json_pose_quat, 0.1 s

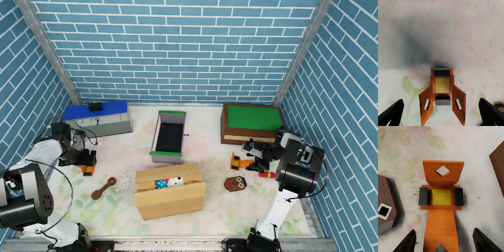R 352 -348 37, 17 59 -79, 97 -25 3, 68. L 330 388 70, 29 0 -96, -1 -100 0, 94. Camera -132 -48 875, 64 -2 -77, -1 -100 2
{"right": {"position": [0.352, -0.348, 0.037], "rotation": [0.188, -0.745, -0.583, -0.263], "gripper": 0.068}, "left": {"position": [0.330, 0.388, 0.070], "rotation": [0.000, -0.989, 0.003, -0.146], "gripper": 0.094}}

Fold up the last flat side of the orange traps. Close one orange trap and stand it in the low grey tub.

{"right": {"position": [0.348, -0.346, 0.033], "rotation": [0.197, -0.752, -0.573, -0.258]}, "left": {"position": [0.328, 0.386, 0.058], "rotation": [0.001, -0.992, -0.003, -0.129]}}
